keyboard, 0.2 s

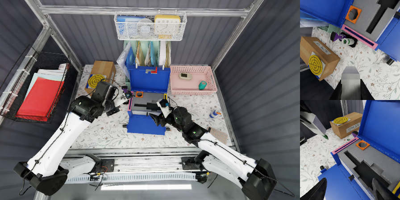R 40 648 268, -71 38 59, 67 13 73, 73. L -176 603 297, 8 84 54, 41 46 -78, 26. Camera 850, 1 89 46, 100 -1 0

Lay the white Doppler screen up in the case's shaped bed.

R> a13 r1 s7 k8 q2 l2 L> d3 f13 s23 i3 e4 j7 x26
